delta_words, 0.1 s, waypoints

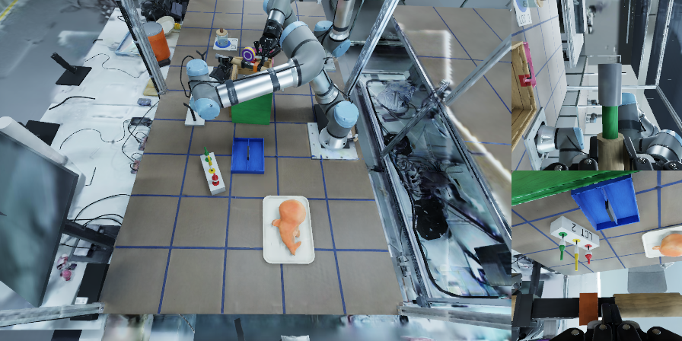R 50 644 917, -29 53 -80, 94 0 -34, 0. L -99 658 942, 35 2 94, 0 -100 2, 24. Camera 1014, 3 87 48, 100 -3 0

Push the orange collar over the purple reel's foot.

R left 4 away 2 ccw 1 open 1 L near 1 tipaway 0 close 24
